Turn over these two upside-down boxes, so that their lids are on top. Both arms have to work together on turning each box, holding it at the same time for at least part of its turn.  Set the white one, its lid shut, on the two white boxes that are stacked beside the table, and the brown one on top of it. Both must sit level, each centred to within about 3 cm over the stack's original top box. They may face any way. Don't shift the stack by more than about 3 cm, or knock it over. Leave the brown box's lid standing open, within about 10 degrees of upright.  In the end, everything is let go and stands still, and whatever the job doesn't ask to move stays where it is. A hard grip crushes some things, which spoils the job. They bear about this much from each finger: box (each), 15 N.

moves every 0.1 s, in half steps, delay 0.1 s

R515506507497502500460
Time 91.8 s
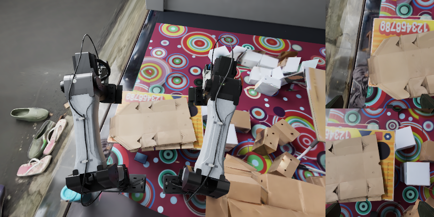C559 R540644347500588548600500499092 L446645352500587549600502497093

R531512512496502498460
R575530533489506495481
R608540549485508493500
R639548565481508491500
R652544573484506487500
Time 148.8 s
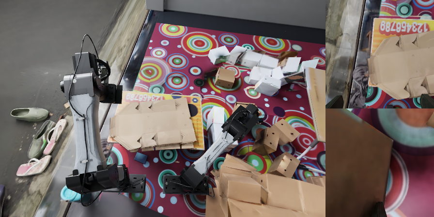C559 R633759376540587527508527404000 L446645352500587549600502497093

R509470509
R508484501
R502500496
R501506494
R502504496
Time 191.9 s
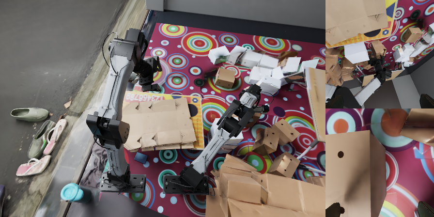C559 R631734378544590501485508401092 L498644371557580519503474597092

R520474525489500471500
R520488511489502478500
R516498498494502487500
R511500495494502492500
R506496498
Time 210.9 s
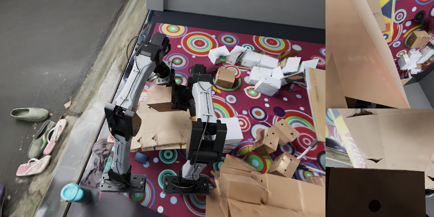C559 R512679366451584524495525403068 L514658380550585516511475596000

R500494466 L468526528
R501496467 L460518531
R500496473 L461512528
R502498479 L466508524
R503498483 L474504518
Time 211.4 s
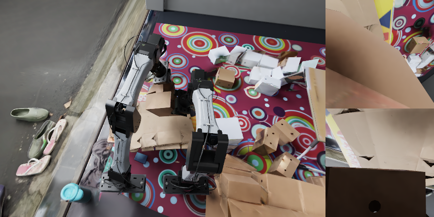C559 R512678359451584525495526404068 L510662385548586516511476597000

R504500488 L478504513
R503498490 L482502513
R503498493 L485502510
R502498496 L489502508
R503500498 L490502507
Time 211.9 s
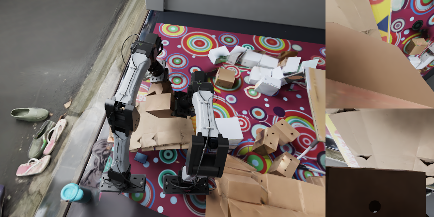C559 R512678357451584525495526404068 L507663386548586516511476596000

R503500498 L492502506
R503500498 L491502504
R504498499 L491502504
L493500505
L498500504
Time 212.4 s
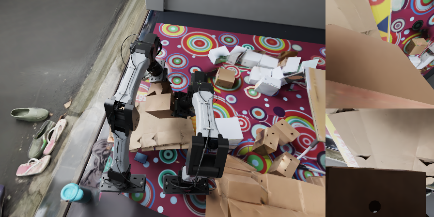C559 R512678357451584525495526403068 L506663387548586516511476596000

hold
hold
hold
hold
L497500502
L493500505
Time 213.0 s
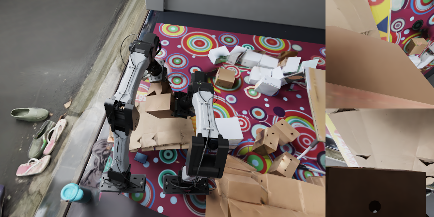C559 R512678357451584525496526404068 L506663387549586515512476596000

L486504512
L481506518
L479508519
L480508517
L488506511
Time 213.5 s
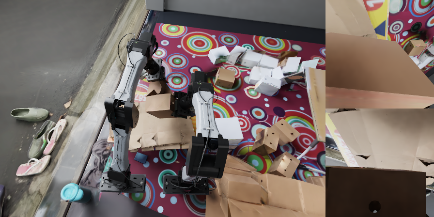C559 R512678357451584525496526404068 L503664390549586515511477597000

L492504506
L497502502
hold
hold
hold
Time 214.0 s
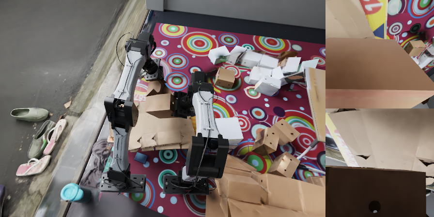C559 R512678357451584525496526404068 L501665391549586515511476596000

L493504505
L489506508
L489506508
L489504505
L499498498
L505494494
L519476479
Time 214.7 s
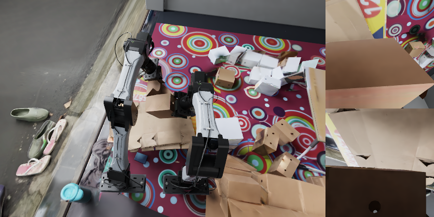C559 R512678357451584525496526404068 L499665392549586515511476597000

L529456465
L530434442
L530418425
L515414401506498498500
L498414384509498499500
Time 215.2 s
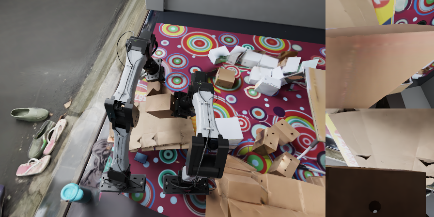C559 R512678357451584525496526404068 L503660384549586512513480597000

L486434370506498498500
L483456372505498497500
L485476386
L490484399
L495488427502500496500
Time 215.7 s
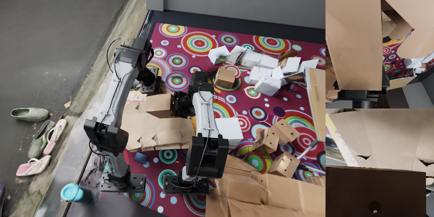C559 R512678357451584525496526404068 L499649360550585513512478597000

L497490448
L502492469
L505494479
L506494484
L506494484
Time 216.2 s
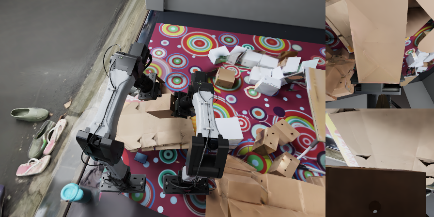C559 R512678357451584525496526404068 L498649354551585513512478597000

L506494484
L505494487
L504494492
hold
hold
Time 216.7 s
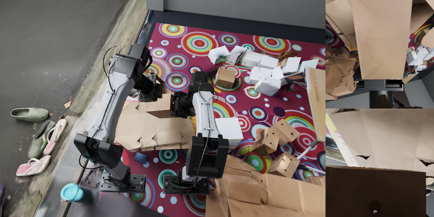C559 R512678357451584525496526404068 L499648352552584514511477597000

hold
hold
L500502500500500500540
L500502500500500500540
L500500500500500500540
L500498500500500500540
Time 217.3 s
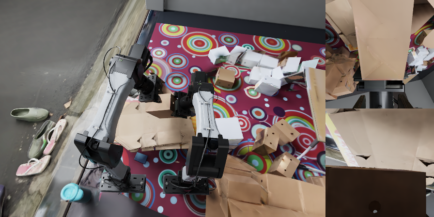C559 R512678357451584525496526404068 L499648352552584514511477597045

L500498500500500500540
L500498500500500500524
L500498500500500500508
hold
hold
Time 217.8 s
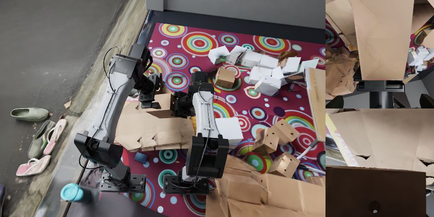C559 R512678357451584525496526404068 L499648352552584514511477597092

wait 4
L500502503
L500506503
L500516507502500499500
L501528509502500496500
L500540507
L496544505498500497500
L502548506
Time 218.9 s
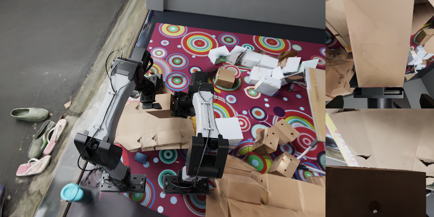C559 R512678357451584525496527404068 L500652353553583515511475596092

L507550507
L515550507
L520550503
L520544501
L514540500
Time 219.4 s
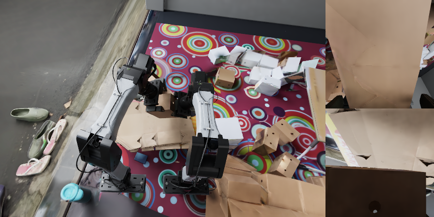C559 R512678357451584525496527404068 L504660356555582515512475596092

L507532500
L502528499
L497520500
L494516499
L493514500
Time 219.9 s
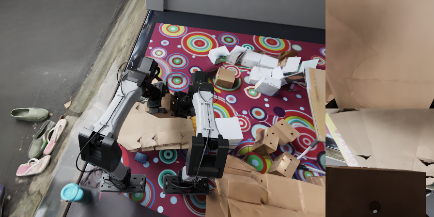C559 R512678357451584525496527404068 L506664356556582514511476596092

L493514500
L493514500
L493514500
L493510500
L494506502
L497502502
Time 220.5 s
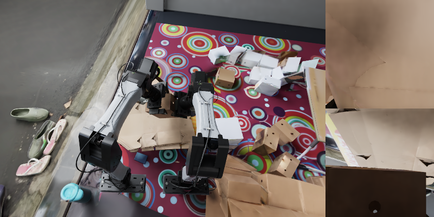C559 R512678357451584525496527404068 L506665355555583514511477597092

hold
hold
hold
L500500500500500497495
L500500500500500497495
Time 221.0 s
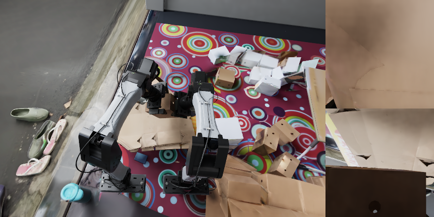C559 R512678357451584525496527404068 L506665356554583515511476596091

L499500498499500498495
L498500501500500500495
L498500501500500500495
L498500501500500500495
L498498501500500500495
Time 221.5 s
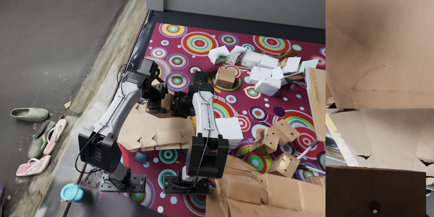C559 R512678357451584525496527404068 L505665356554583515511476596082

L500500500500500500495
L500500500500500500495
L500500500500500500495
L500500500500500500495
L500498500500500500495
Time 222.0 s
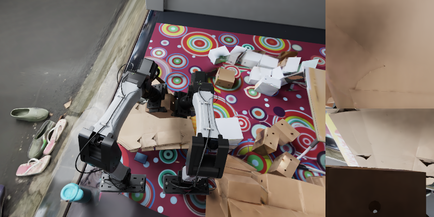C559 R512678357451584525496527404068 L505666356554583515511476596073

L500498500500500500495
L501498502502500499495
L501498502502500499495
R499504498 L501498502502500499495
R499504496 L501500502500500500495
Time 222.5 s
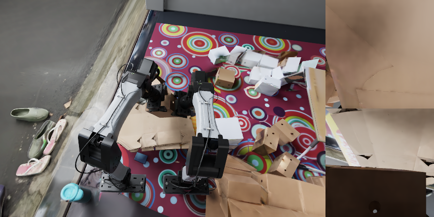C559 R512677357451583526495527404068 L505665355554583514511476597065

R499504496 L501500502500500500495
R499504496 L500500503500500500495
R499504496 L500500503502500499508
R499504496
R499504496
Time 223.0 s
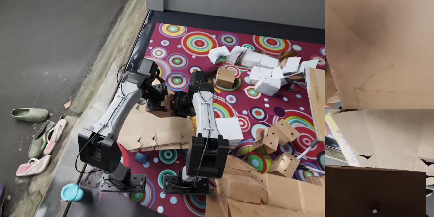C559 R512677357451583526495527404068 L505665355554583514511476597064

R500504497
R500504497
R499504496
R499504496
R499504496
R499504496
R499504496
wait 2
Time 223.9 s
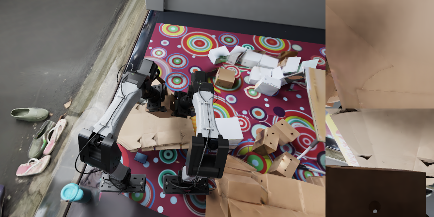C559 R512678357451584526495527404068 L505666355554583514511476597064

L501496502
R499502508506498498500 L501498509506500498500
R498502518512498499500 L500498517512500499500
R498504546524498495500 L497502537524498495500
R496506564533496494500 L493504549534496496500
R492508579541494493500 L488510560541496493500
R487514582541494493500 L485514562543494494500
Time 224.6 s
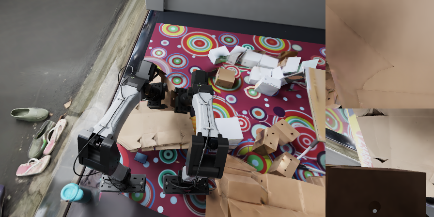C559 R513678367453578541496544410068 L506667363557577529510459591064

R485518582541494493500 L482520562544492496500
R486522581540494491500 L483524559542492497500
R485526572539494492500 L483528552542492497500
R486528566540496494500 L484530546540492498500
R487526558541498496500 L485530535542494500500
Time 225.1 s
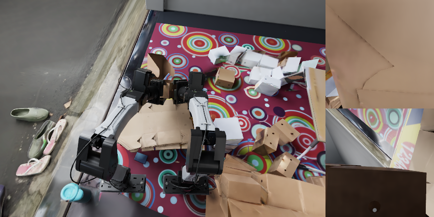C559 R513678386456559567502576435068 L506670378561556556504427568064

R488528552539498497500 L486530529542494500500
R491530546539500497500 L489534523540496501500
R496534542538502498500 L492538520540498501500
R503542539532504497500 L498544518536500502500
R505544538530504498500 L501548519533500501500
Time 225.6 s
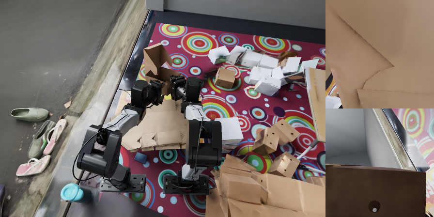C559 R511676397454529584506595471068 L504672386560527576500406533064

R507542534524506500500 L502544516527502503500
R508542531519508499500 L502540513521502502500
R509538526510508500500 L503532508512502504500
R511532522504508499500 L503526505507504503500
R510528517500508500500 L503520500
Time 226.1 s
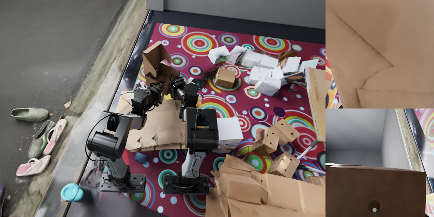C559 R510678401453510588507599492068 L503676390559509580500401512064

R510524515497508500500 L506516498
R512524514496508501500 L505514497
R512524514496508501500 L505512497
R512524514496508501500 L505512497
R511522512496510501500 L507510495
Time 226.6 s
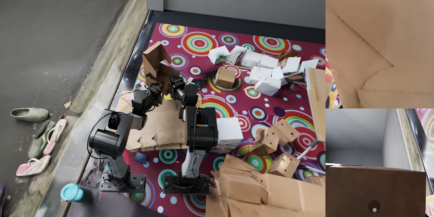C559 R510679402453509588507600493068 L503678391559509581500401511064

R511514512497510500500 L507504495
R513508511499510498500 L507500495
R514504510499508498500 L505496497
R513504508499508498500 L507496495
R513502508499508498500 L507496495
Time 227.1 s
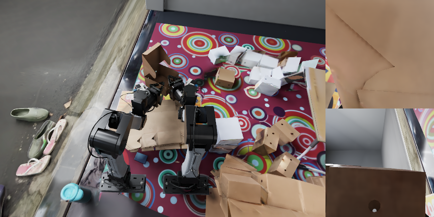C559 R509681402453510588506599492068 L502679391558510581501401512064

R513502508499506498500 L507496495
R513502508499506498500 L507496495
R513502508499506498500 L505496497
R512502506499506498500 L505496497
R512502506499506498500 L505496497
R512502506500506500500 L503496498
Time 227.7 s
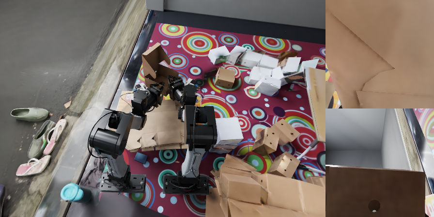C559 R509681402453510588507599492068 L503679391559510580501401512064

R512502506500506500500 L502496499
R512502506 L502496499
R512502506 L500496500
R511502505 L498496501
R509502506 L498496501
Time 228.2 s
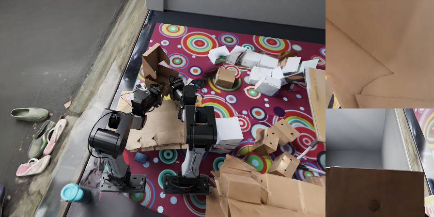C559 R509681403454510588507599493068 L503679390561510579501401512064

R509502506 L497496502
R509502506 L497496502
R509502506 L498496504
R509502506 L498496504
R508502504 L497496502
R508502504 L497496502
R508502504 L497496502
R508502504 L497496502
R508502504 L497496502
R508502504 L497496502
R508500504 L497496502
R508500504 L497496502
R508500504 L497496502
R508500504 L497498502
R508500504498502501525 L497498502
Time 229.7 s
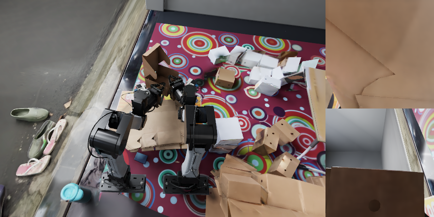C559 R510681403455510589507599493068 L504679390561510579501401512064

R508500504498502501525 L497498502
R503494500501500502513
R497484500 L497504502
R497484500 L497504502
R497486500 L498504501
R496486498 L498504501
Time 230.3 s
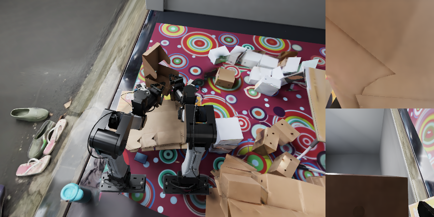C559 R511683403457512590507599491092 L504678390561509579501401511064

R496486498 L498504501
R500486486 L498504501
R504484475 L498504501
R520482445 L498504501
R529482413 L498506501
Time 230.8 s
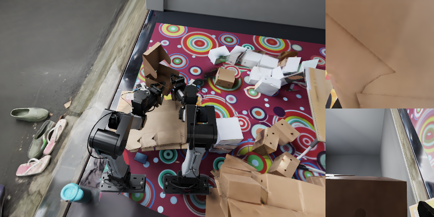C559 R513682403459511590507599491092 L504678390561509579500401511064

R571488413494502492500 L498506501
R603492427488510484500 L498506504
R642496473482520471500 L512506499500502503500
R659494513481526459500 L527508493498506504500
R674482531480526451500 L568510481496518508500
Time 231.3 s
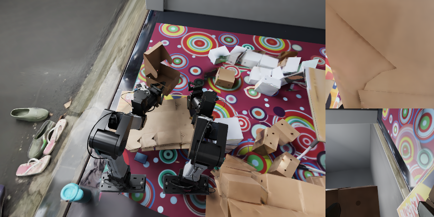C559 R539685391475529592507596472092 L504678390561509579500401511064

R690472532480528443500 L606510469494530512500
R699482501468528444500 L635504458496540515500
R702488477461526445500 L646502450497546517500
R696480444456520448500 L647504438497550517500
R691474424451516451500 L647510428497552517500
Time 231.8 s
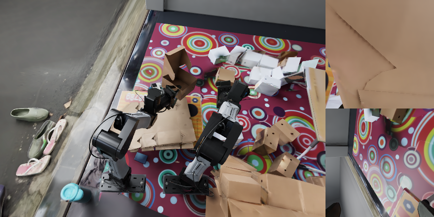C559 R580685389506559581517579441092 L526678383574517565510402515064

R673468395446508458500 L642516414496552518500
R659464378442504463500 L639522406497554520500
R634460354440498471500 L631522398497554520500
R616458342439492477500 L626522394498554518500
R586456334441488486500 L620524386497552517500
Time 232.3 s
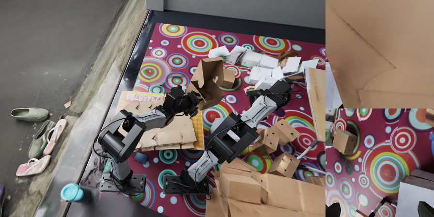C559 R613681359523586546515544411092 L553676365589527538524404512064

R565454336444484490500 L619526381499552516500
R545458360452482495500 L614548395498544514500
R538464385459480494500 L613568410498536511500
R527478427472482495500 L594588439497522510500
R519488455480484497500 L576594458497514510500
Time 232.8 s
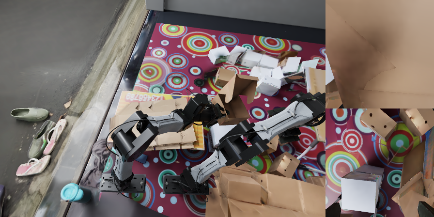C559 R624672325520597514515511402092 L576679345594533512532405505064

R510494483488486496500 L552576480497506507500
R506498498493488497500 L537556491499502506500
R503500508498490497500 L524540495
R503500510499492498500 L517532496
R501500512502492499500 L513530494496502505500
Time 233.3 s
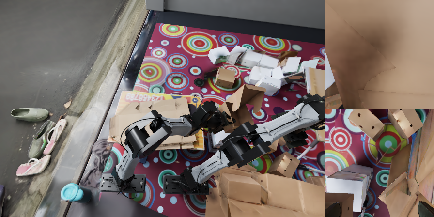C559 R625671320520598508519504402092 L583687341594534509534406503064

R501500512502492499500 L511532495496502505500
R501500512502494499500 L513532494496502505500
R501500512 L513532494496502505500
R500500510 L507528493496502505500
R501500509 L504516495
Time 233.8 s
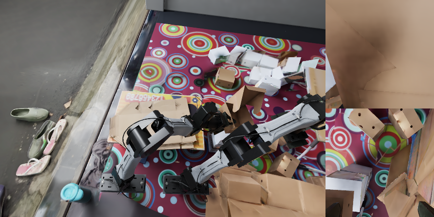C559 R625671320520598508521504402092 L584690341593535509535406504064

R502498506 L502504499
hold
hold
L499504498
L499504498
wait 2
L499506498
L499510498
L499522498
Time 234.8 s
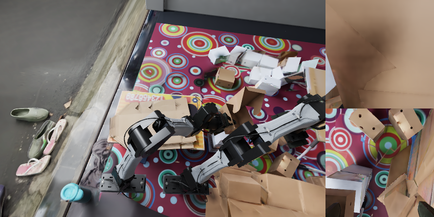C559 R626671320521597508521504402092 L585691341593536508536407504064

L499530498
L499538498
L495544496
L493544493
L490544493
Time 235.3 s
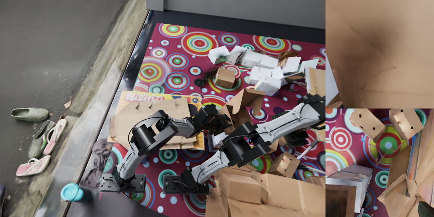C559 R626671320521597509521504402092 L586695342594534508534406504064

L489540491
L487536492
L487528492
L487524492
L487522492
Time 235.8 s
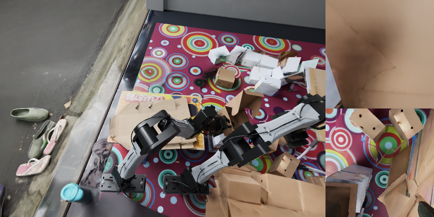C559 R626671320521597509521504402092 L586698342593534508534406504064

L487522492
L491516494
L496508498
L499504498
L497504500
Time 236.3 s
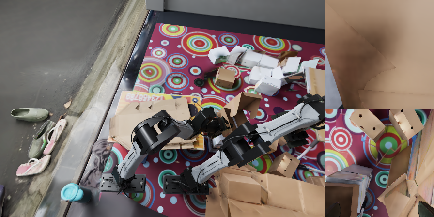C559 R626671320521597509521504402092 L585700341593536508535407504064

hold
hold
L499502498500500500529
L499502498500500500529
L500500500500500500515
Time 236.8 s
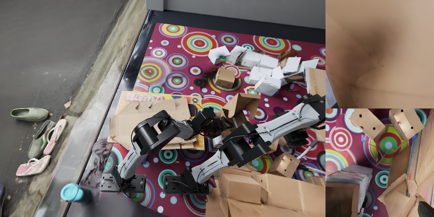C559 R626671320521597509521504402092 L584700341593536508536407505085

hold
hold
L501496502
L498498501
L496500501
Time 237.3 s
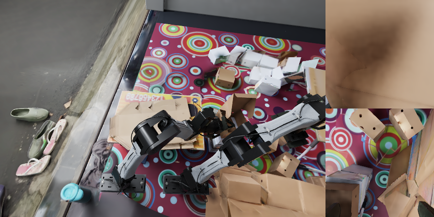C559 R626671320521597509521504402092 L584701340593536508536407505092

L488506501
L480512499
L470516499
L462514502
L447492501
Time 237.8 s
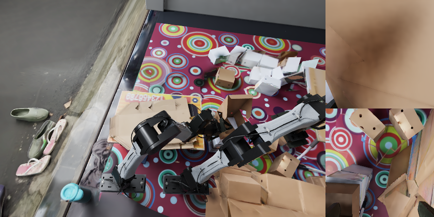C559 R626671320521597509521504402092 L582704339593537508536407505092

L431464503
L423432503505502494500
L430406501507504490500
L440416498509504491500
L448434495507504493500
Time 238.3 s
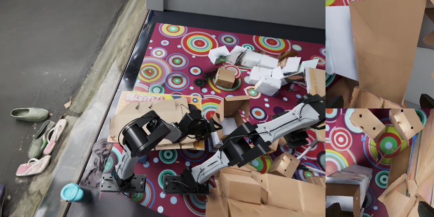C559 R626671320521597509521504402092 L568701338592539509538408507092

L460454496507504495500
L472462498505504497500
L483466500504504495500
L488470501504504495500
L491472501504504495500
